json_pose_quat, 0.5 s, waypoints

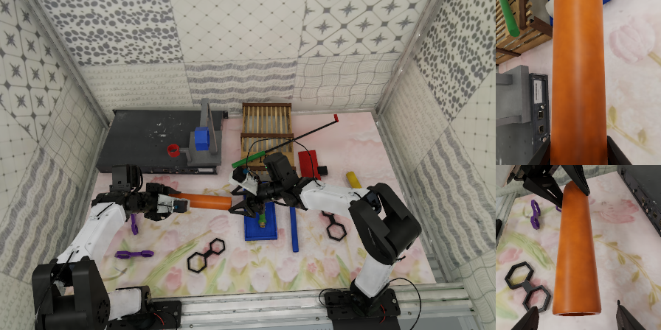R 282 41 124, 3 89 -46, 97 -13 -19, 66. L 301 218 121, 41 -56 -72, -81 13 -57, 42. Camera -138 5 928, 57 -1 -82, -5 -100 -2
{"right": {"position": [0.282, 0.041, 0.124], "rotation": [0.399, -0.677, -0.523, -0.331], "gripper": 0.066}, "left": {"position": [0.301, 0.218, 0.121], "rotation": [0.002, -0.542, 0.751, -0.377], "gripper": 0.042}}

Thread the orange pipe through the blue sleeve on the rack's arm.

{"right": {"position": [0.286, 0.062, 0.120], "rotation": [0.402, -0.673, -0.521, -0.339], "gripper": 0.058}, "left": {"rotation": [0.001, -0.542, 0.751, -0.378], "gripper": 0.000}}
